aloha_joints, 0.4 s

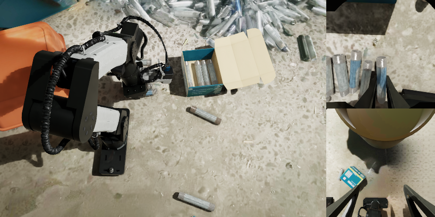R joints -12 78 97 -84 -6 -12, 277 -273 307, 44 0 -90, 1 -100 0, 94. L joints 78 68 29 -47 12 67, 68 386 29, 21 3 -98, 18 -98 1, 19. Camera 145 1 750, -1 42 -91, 100 3 0
[1.359, 1.192, 0.509, -0.817, 0.201, 1.168, 0.21, -0.214, 1.359, 1.697, -1.463, -0.097, -0.205, 1.00]

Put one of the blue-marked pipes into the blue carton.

[1.220, 1.102, 0.702, -1.017, 0.155, 0.730, 0.08, -0.214, 1.359, 1.697, -1.463, -0.097, -0.205, 1.00]
